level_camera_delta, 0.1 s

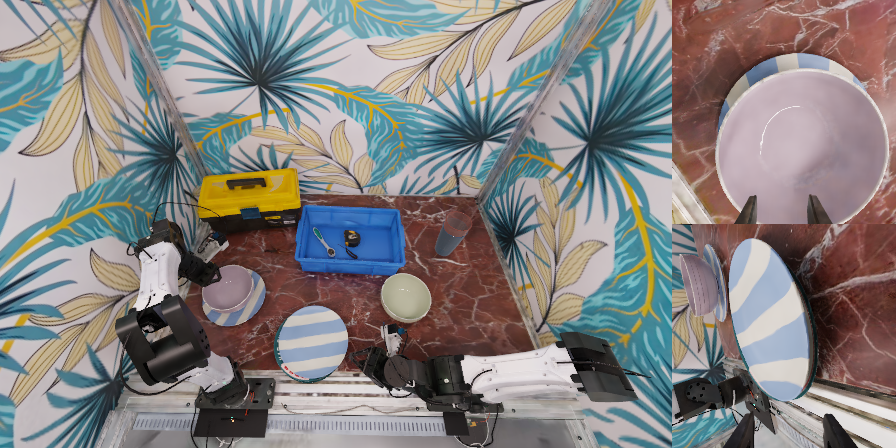R 69 799 170, -72 59 36, 55 81 -22, 43. L -351 750 389, 19 95 23, 88 -5 -48, 29. Camera 886, 1 79 62, 100 -1 0

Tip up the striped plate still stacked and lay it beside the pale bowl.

R504499497500503504501 L533493483493503503495
